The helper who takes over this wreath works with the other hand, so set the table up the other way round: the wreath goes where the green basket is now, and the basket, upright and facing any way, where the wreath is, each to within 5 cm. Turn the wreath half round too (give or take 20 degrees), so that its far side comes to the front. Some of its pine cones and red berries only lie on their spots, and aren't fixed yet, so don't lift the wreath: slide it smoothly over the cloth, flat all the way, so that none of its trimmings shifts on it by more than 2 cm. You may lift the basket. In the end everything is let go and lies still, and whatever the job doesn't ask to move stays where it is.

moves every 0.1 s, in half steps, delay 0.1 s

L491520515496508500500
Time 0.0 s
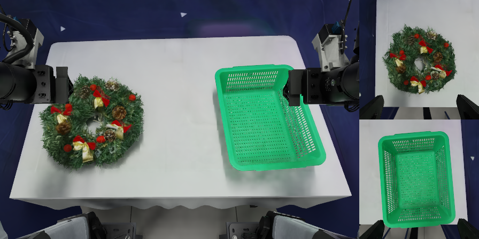C564 R568613322499590543600502500092 L431609324500588548600500501092

L482540529492516500500
L465580560484532501500
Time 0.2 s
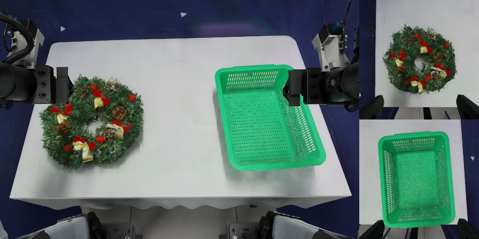C564 R568613322499590543600502500092 L431610324500588547600500500092

L454608581478546501500
L449626591474558503500
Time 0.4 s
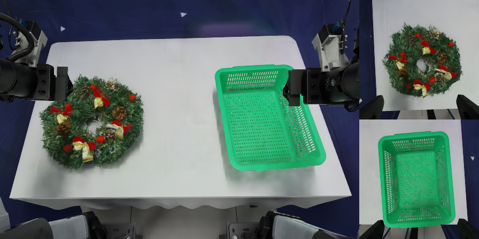C564 R568613322499590543600502500092 L427617330502590543600500494092

L449628591474564505500
L449622591480566507500
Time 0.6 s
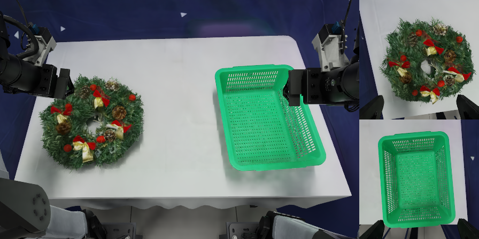C564 R568613322499590543600502500092 L422630337508594532598498482092

L445610597486566509500
L454606581494554508500
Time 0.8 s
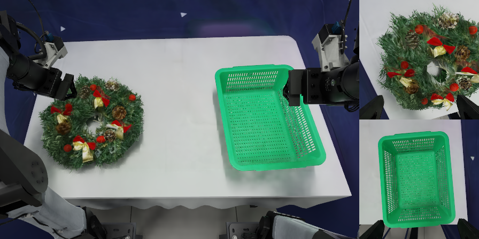C564 R568613322499590543600502500092 L418642344512597521595496468092

L463608562500544508500
L478582531502528506500
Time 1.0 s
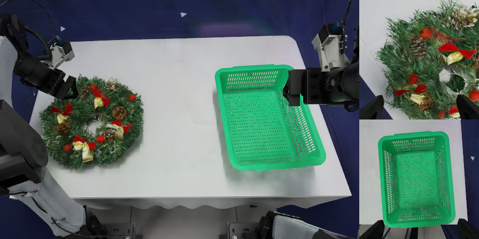C564 R568613322499590543600502500092 L415653351513598518590497456092

L488566507498516504500
L492540496498508502500
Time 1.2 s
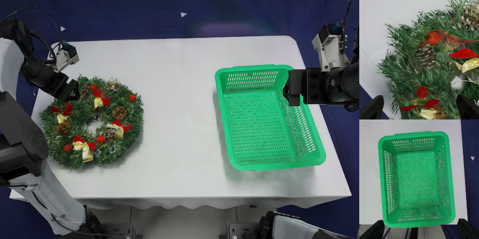C564 R568613322499590543600502500092 L413659353512598518587498450092

L494522496
L494510498
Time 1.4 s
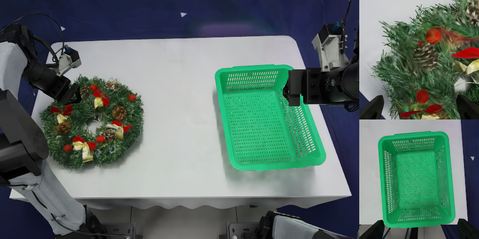C564 R568613322499590543600502500092 L413662353512598518586498449092

L494508500
L492506500
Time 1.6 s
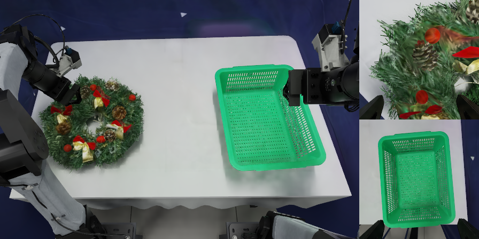C564 R568613322499590543600502500092 L413662353512598517586498448092

L492506500
L494506500
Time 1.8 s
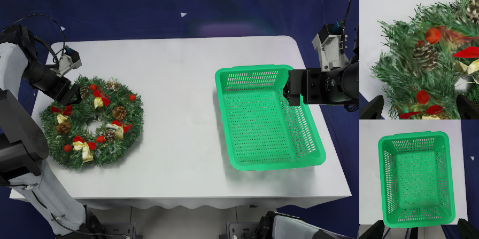C564 R568613322499590543600502500092 L413662353512598518585499448092

L496506500
L498504500
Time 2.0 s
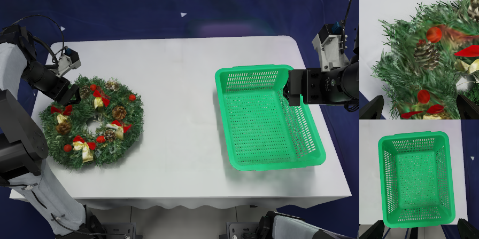C564 R568613322499590543600502500092 L413662353512598518585499448092

hold
hold
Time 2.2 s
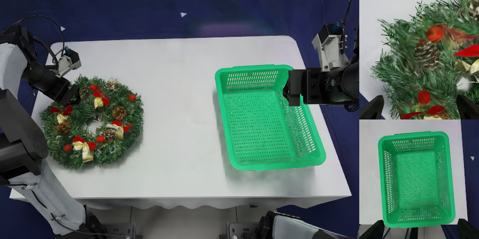C564 R568613322499590543600502500092 L413663353512598517585499447092

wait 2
L498506498
L496514494
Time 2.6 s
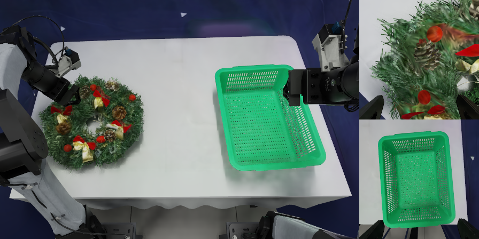C564 R568613322499590543600502500092 L412663353512598517585499447092

L496530492
L498540492
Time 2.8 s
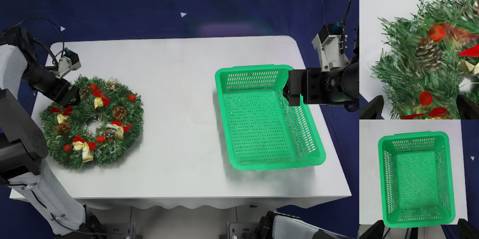C564 R568613322499590543600502500092 L412665353512598518585499448092

L502542494
L504540494
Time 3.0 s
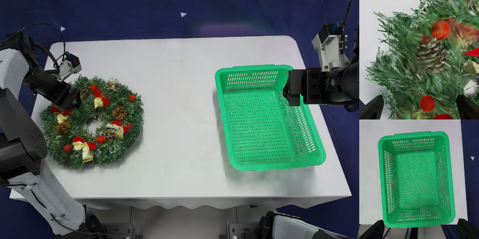C564 R568613322499590543600502500092 L411668353512598518585499448092

L504538496
L502534498
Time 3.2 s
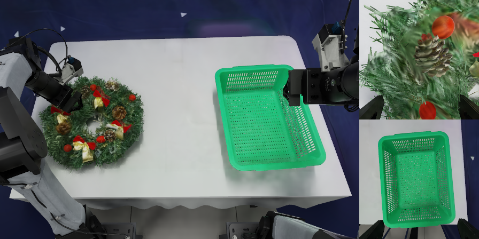C564 R568613322499590543600502500092 L412671352512598518585499448092

L500530498
L500526498
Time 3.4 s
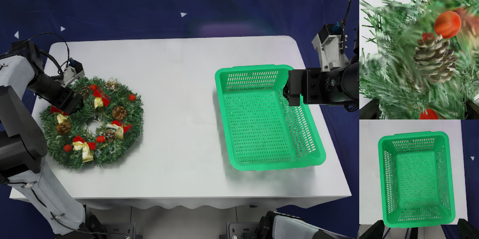C564 R568613322499590543600502500092 L412674352512598518585499448092

L498524498
L498522500
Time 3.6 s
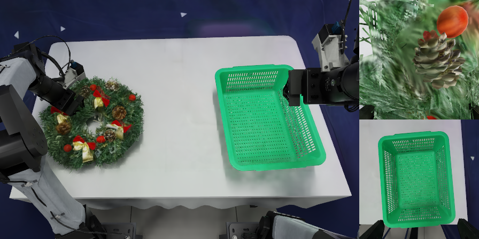C564 R568613322499590543600502500092 L411676352512598518585499448092

L498518498
L500514498
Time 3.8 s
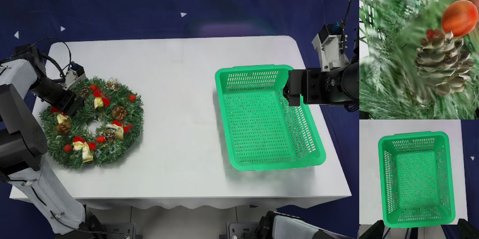C564 R568613322499590543600502500092 L411678353512598518585499448092

L500510498
L500510500
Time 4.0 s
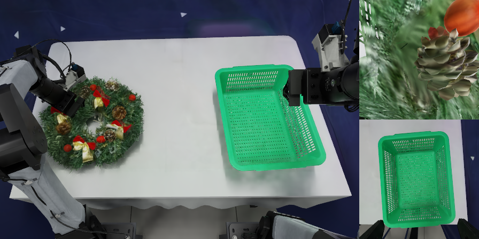C564 R568613322499590543600502500092 L411679353512598518585499448092

L500508498
L502506498
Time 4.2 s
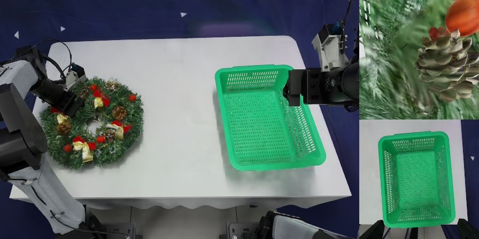C564 R568613322499590543600502500092 L411679353512598518585499448092

L502506498
L502504498
L502504498
L502504498
L502504498
hold
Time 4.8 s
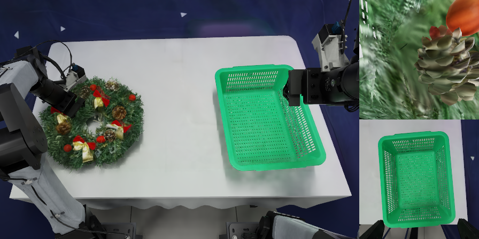C564 R568613322499590543600502500092 L411680353512598517585499448092

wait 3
L500500500500500498494
L500500500500500498494
L500500500500500500488
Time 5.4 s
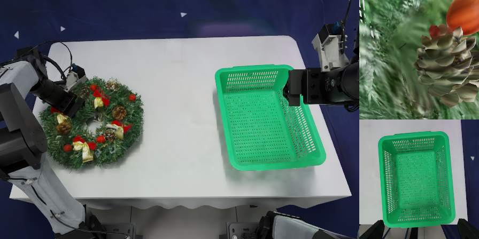C564 R568613322499590543600502500092 L411680353512598517585499448089

L502500500500500498488
L502500500500500498488
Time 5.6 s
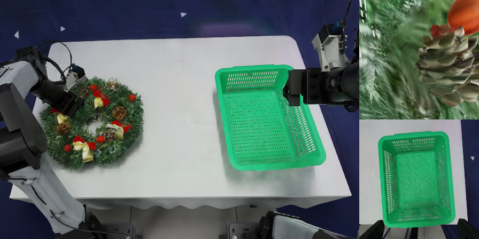C564 R568613322499590543600502500092 L411680353512598518585499447087

L502500500500500498494
L502500500500500498494
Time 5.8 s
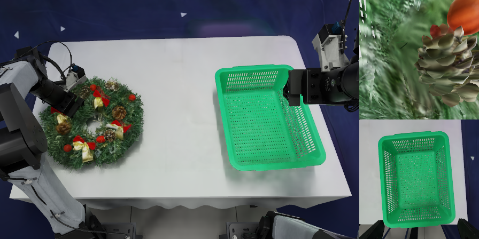C564 R568613322499590543600502500092 L411680353512598518585499447086

L502500500500500498494
L502500500500500500504
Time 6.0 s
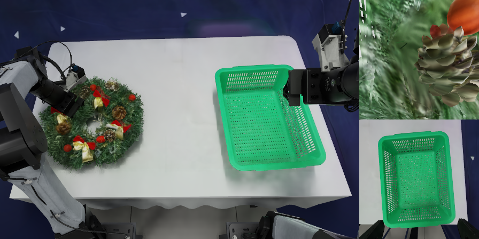C564 R568613322499590543600502500092 L411680353512598518585499447086

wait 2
L510500503500504498500
L518498507500508498500
L537498514502520496500
L551498521504530496500
L580498530504544494500
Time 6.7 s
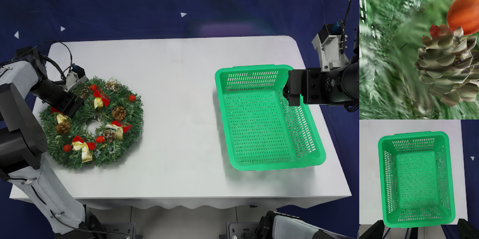C564 R568613322499590543600502500092 L411680353512598518584499446086

L606498536504556494500
L626500537504566492500
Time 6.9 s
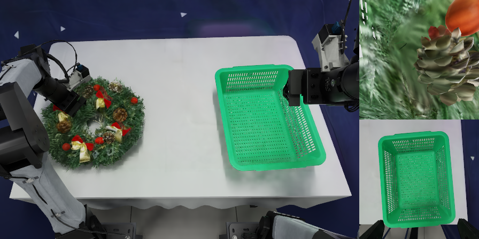C564 R568613322499590543600502500092 L414679355513598517579501438084

L634504531502570492504
L636506525500570492500
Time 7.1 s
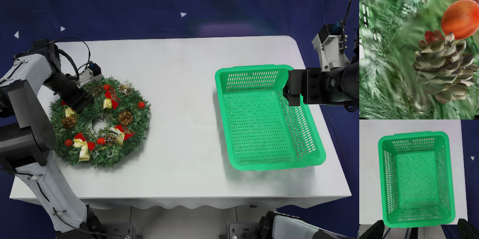C564 R568613322499590543600502500092 L422679358515598515568501427081

L637508519499570490504
L641510512499572490500
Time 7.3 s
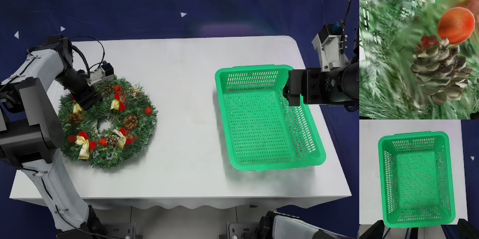C564 R568613322499590543600502500092 L430678360517598513555501416079

L643512506499572490504
L646514498497572490500
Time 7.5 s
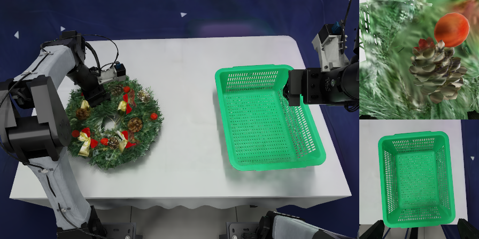C564 R568613322499590543600502500092 L438678361519598510540502408076

L646514492498572492504
L647516486496572492500
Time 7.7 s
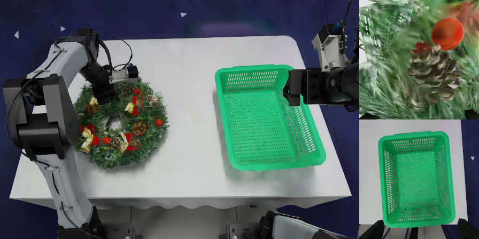C564 R568613322499590543600502500092 L447677362520598508524503403074

L645518480496572492504
L639520475496570492500
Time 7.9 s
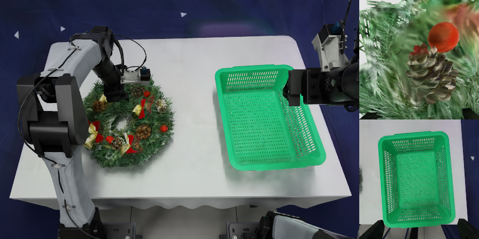C564 R568613322499590543600502500092 L457677362521598504507503400072

L631522469494568494504
L614522468494560496500
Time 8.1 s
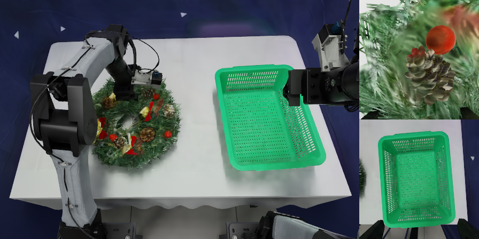C564 R568613322499590543600502500092 L466677362522598502491504400070

L598524467494552498504
L576524470494540498500
